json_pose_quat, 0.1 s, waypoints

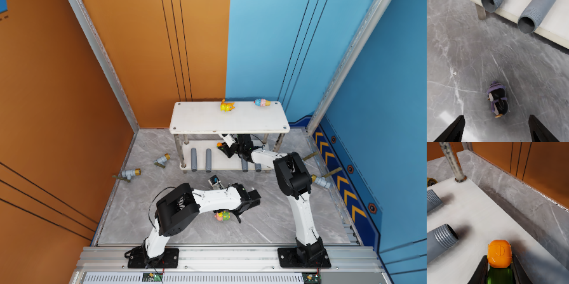R 531 14 84, 54 68 -50, 78 -63 -1, 27. L 238 46 78, 57 41 -72, 57 -82 -2, 72. Camera -124 53 893, 65 1 -76, 0 -100 -1
{"right": {"position": [0.531, 0.014, 0.084], "rotation": [0.219, -0.781, -0.372, -0.452], "gripper": 0.027}, "left": {"position": [0.238, 0.046, 0.078], "rotation": [0.121, -0.885, -0.272, -0.357], "gripper": 0.072}}

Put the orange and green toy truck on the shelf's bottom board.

{"right": {"position": [0.532, 0.022, 0.086], "rotation": [0.223, -0.777, -0.374, -0.454], "gripper": 0.000}, "left": {"position": [0.241, 0.048, 0.080], "rotation": [0.121, -0.883, -0.268, -0.365]}}
